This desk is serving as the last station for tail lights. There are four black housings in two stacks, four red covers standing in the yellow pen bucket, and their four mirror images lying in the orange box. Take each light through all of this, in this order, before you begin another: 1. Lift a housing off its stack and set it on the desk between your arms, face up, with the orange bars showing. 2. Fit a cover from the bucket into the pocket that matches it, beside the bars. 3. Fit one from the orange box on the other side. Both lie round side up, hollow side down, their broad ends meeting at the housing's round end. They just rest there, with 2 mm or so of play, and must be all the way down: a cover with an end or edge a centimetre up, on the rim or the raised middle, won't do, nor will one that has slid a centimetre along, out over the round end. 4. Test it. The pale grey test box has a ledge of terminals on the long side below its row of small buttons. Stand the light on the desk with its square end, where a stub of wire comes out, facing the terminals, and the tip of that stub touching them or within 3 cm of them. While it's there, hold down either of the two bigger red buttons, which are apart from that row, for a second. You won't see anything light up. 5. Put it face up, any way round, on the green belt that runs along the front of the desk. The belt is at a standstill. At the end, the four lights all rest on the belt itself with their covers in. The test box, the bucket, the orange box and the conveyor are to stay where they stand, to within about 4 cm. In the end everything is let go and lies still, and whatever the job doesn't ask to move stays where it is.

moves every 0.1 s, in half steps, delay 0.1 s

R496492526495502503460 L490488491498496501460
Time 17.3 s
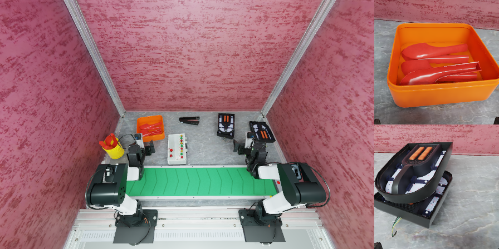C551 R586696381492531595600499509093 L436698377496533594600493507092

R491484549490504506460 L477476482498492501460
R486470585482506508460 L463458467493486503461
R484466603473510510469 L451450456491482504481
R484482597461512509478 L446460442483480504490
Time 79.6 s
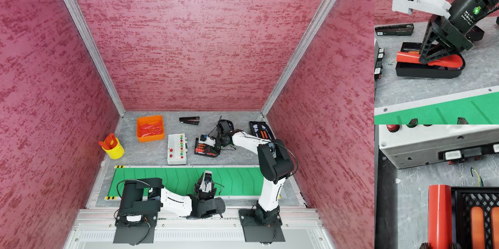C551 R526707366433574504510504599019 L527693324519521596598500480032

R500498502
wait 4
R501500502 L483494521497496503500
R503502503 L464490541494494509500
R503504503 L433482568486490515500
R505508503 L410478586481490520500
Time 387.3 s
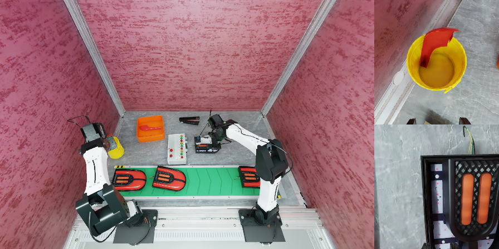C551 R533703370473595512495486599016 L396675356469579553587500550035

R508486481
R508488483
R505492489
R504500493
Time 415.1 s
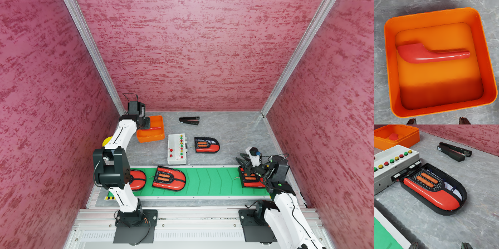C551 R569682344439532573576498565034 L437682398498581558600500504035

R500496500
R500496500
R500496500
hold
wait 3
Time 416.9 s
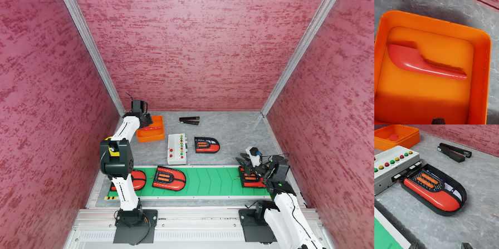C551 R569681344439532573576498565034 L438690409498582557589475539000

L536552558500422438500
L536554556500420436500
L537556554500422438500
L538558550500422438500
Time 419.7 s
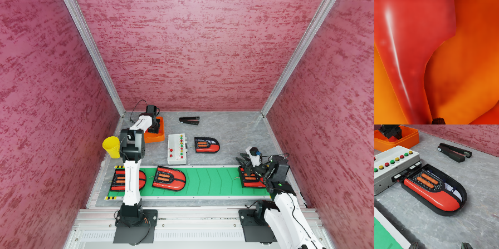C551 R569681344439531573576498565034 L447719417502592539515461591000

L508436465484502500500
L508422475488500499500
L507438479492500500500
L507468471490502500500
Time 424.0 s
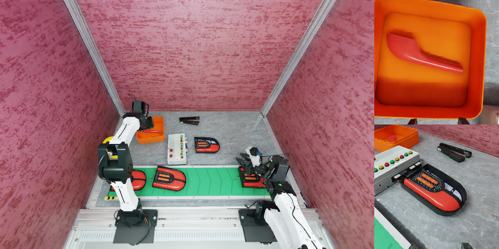C551 R569681344439532573576498565034 L440686398500585552598490516033

L480466497516530526500
L485470505514516518500
L486476507512508511500
L486478507511504507500
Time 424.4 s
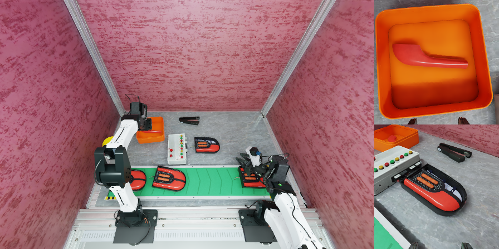C551 R569681344439532573576498565034 L439684397500584555600498504033

L488480507509502504500
L488480506509500504500
L490478506508500502500
L493484504506500501500
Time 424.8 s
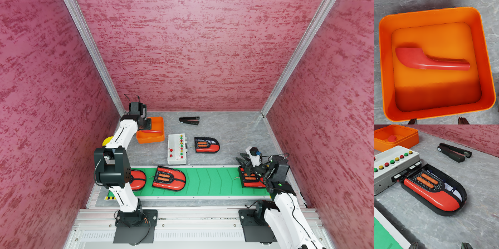C551 R569681344439532573576498565034 L438683397499582557600500502033

L495492503
hold
hold
hold
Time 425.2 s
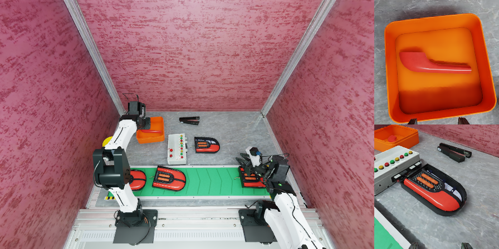C551 R569681344439532573576498565034 L437681398498581559600500502033

L505508505497488493495
L508514510495476486495
L509524516493460478500
L509534523488446471500
L514550526485434466500
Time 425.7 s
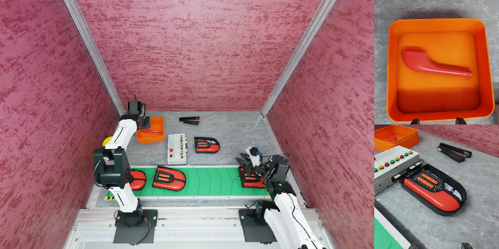C551 R569681344439532573576498565034 L437681399496581559599495514029

L517562524482422461500
L515568522483414459500
L514568520485408459500
L512570517486404462500
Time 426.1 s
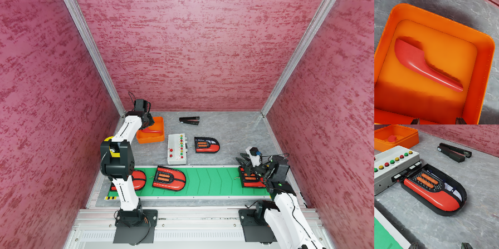C551 R569681344439532573576498565034 L439689405491585552583478551029

L513570513488402464500
L512572511489400469500
L513574507490400471500
L510570502491408475500
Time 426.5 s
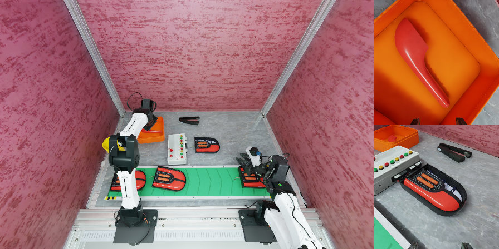C551 R569681344439532573576498565034 L441696409485588545548467581029

L509568498492414480500
L505560495493426484500
L504554493493436488500
L503544488491456494500
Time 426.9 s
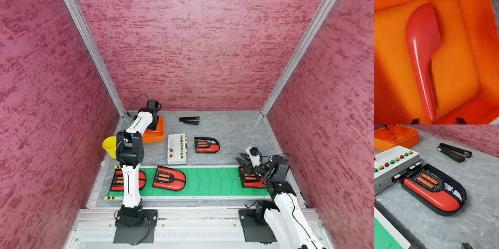C551 R569681344439532573576498565034 L443702411479590539513463592029

L501536486490472498500
L500530484489484502500
L501530486489490504500
L501530486489492504500
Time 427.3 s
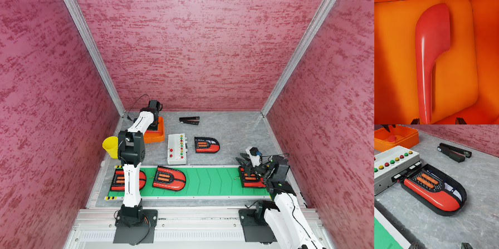C551 R569681344439532573576498565034 L442703411478590537503462593029

L503528486489494504500
L503526488491496504500
L500518490493498503500
L499508496
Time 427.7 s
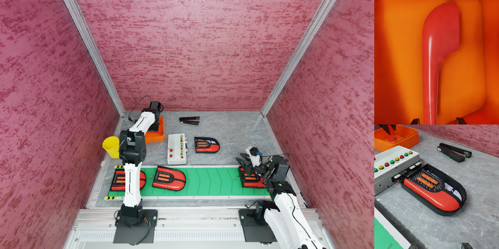C551 R569681344439532573576498565034 L443706410476591534501465594029

hold
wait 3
L494520507501504494500
L489540512500506490500
L489556514500506490500
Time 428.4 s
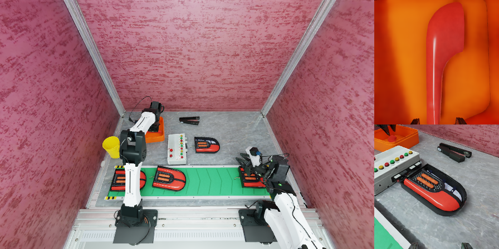C551 R569681344439532573576498565034 L443707410476591534501465594029

L487570513498506491500
L489568514497506493500
L494560515499506496500
L497548514499506496500
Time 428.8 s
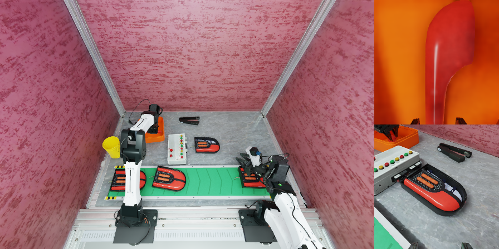C551 R569681344439532573576498565034 L441716412478592533500466594029

L495542511499504496500
L496528507
L497514505
L499506506
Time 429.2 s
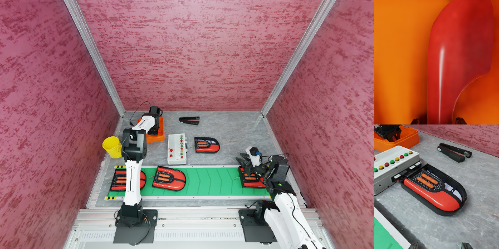C551 R569681344439532573576498565034 L440721413478592532501467594029

L499506504
L499506504
L499506504
L499506504
L498506501500504498471
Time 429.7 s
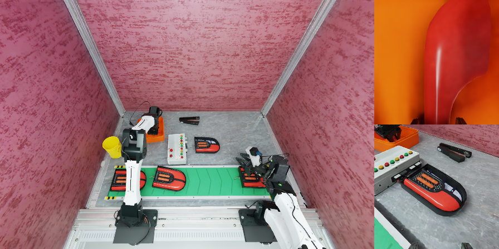C551 R569681344439532573576498565034 L440721414480592533501466594029

L500506500500502500471
L500506498500502500482
L501506494498500500482
L499506494498500500482
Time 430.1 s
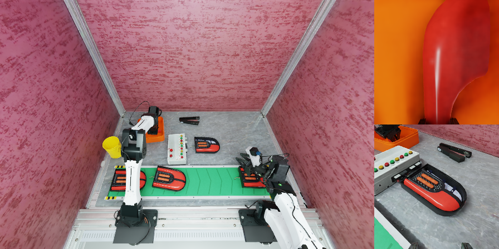C551 R569681344439532573576498565034 L440721414480592534502465594019

L500490492
L502474492
L502450492
L501426494
L500396498
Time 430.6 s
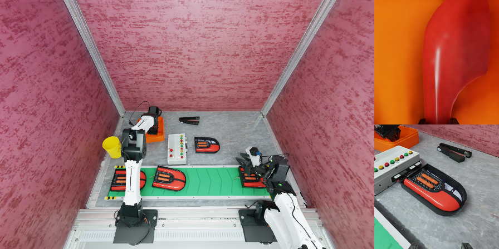C551 R569681344439532573576498565034 L440720414481593532502467595019

L500374502
L500374500
L499384494
L498412489
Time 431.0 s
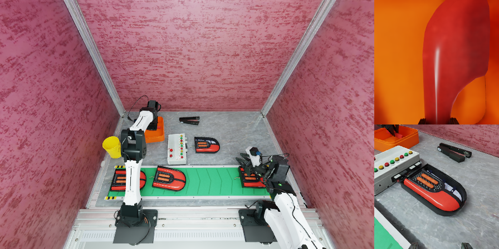C551 R569681344439532573576498565034 L440708415481593533502467594019

L499434487
L500448490
L499448494
L500446500508500502490
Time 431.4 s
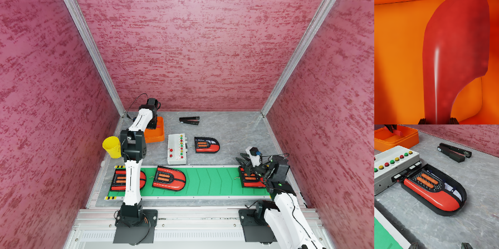C551 R569681344439532573576498565034 L440706414481593530502469595019

L500446502508500500490
L501448504510500500490
L501454504510500500490
L501470504506500501490
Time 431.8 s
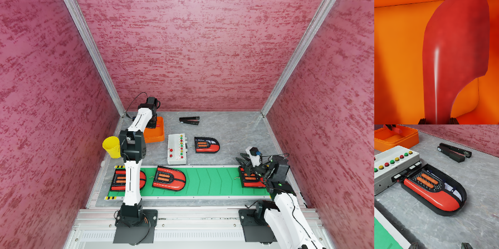C551 R569681344439532573576498565034 L440701414481592533502467594019

L500492502
L500510500
L499520498
L499520498
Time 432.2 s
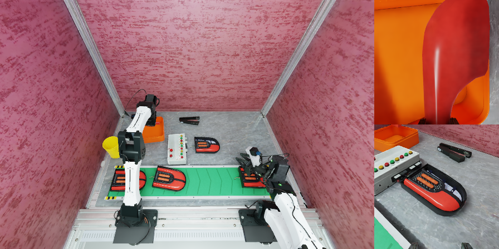C551 R569681344439532573576498565034 L440697414481592535502465594019

L496520499
L498518500
L499518498
L500518498
L500516498
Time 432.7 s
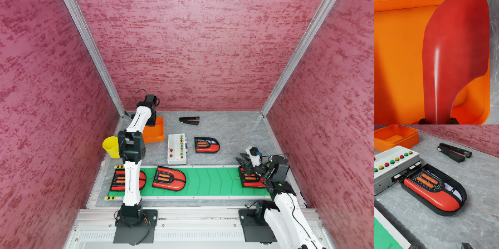C551 R569681344439531573576498565034 L440698414480592534502466594019

L500514498
L500508500
L500504500
hold
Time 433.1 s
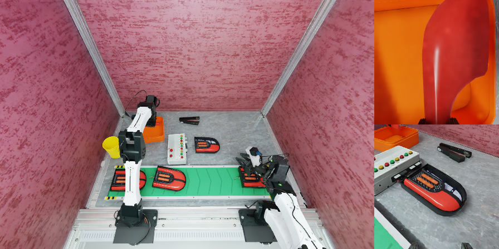C551 R569681344439531573576498565034 L440699414480592533502467594019

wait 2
L519494490498514501490
L539490480493528503490
L564482462488548506490
L589464451486564507490
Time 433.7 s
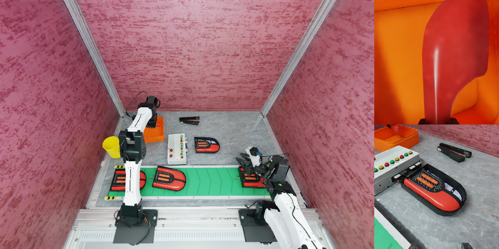C551 R569681344439531573576498565034 L442702412481593530511472595019

L604446440486578505490
L607432439489586504490
L600432431489590504490
L597440428487590503490
